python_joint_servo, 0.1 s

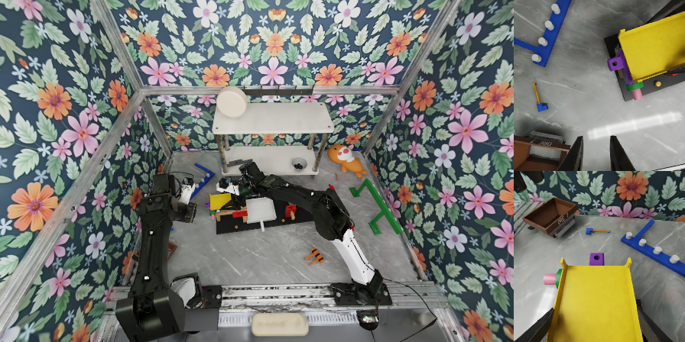R joints 47 136 113 -19 -42 -31, 337 214 137, -12 86 -50, 99 13 -2, 68. L joints 12 64 62 -65 11 22, 251 327 201, 40 -10 -91, -21 -98 1, 26. Camera -125 84 908, 63 -1 -78, -2 -100 0
right.servo_j([0.822, 2.376, 1.971, -0.324, -0.737, -0.536])
right.gripper.move(0.068)
left.servo_j([0.213, 1.120, 1.085, -1.129, 0.199, 0.380])
left.gripper.move(0.026)

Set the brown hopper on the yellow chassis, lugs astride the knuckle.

right.servo_j([0.819, 2.372, 1.978, -0.333, -0.745, -0.534])
right.gripper.move(0.051)
left.gripper.move(0.027)
